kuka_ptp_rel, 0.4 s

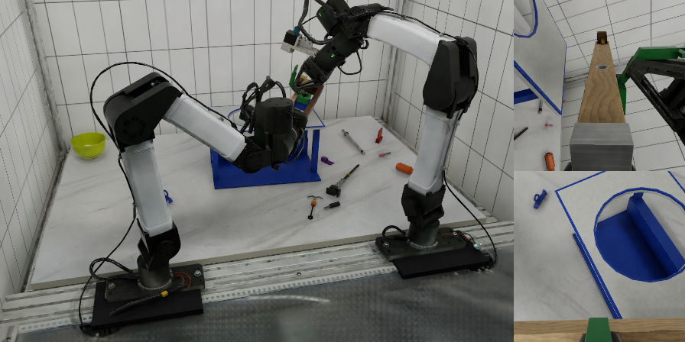R joints 25 87 97 -62 -24 -27, 316 -87 301, 34 60 -72, 86 -50 -1, 9. L joints -75 84 42 42 -46 -74, 220 -56 258, 87 -49 -1, -12 -24 96, 24. Camera -759 259 685, 85 -19 -49, -22 -98 0

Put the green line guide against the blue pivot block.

R: PTP_REL {A1 0.26, A2 -0.13, A3 -0.63, A4 0.59, A5 0.29, A6 -0.01}
R: GRIP(0.0)
L: PTP_REL {A1 0.00, A2 0.03, A3 -0.01, A4 0.07, A5 0.00, A6 0.00}
L: GRIP(0.0)
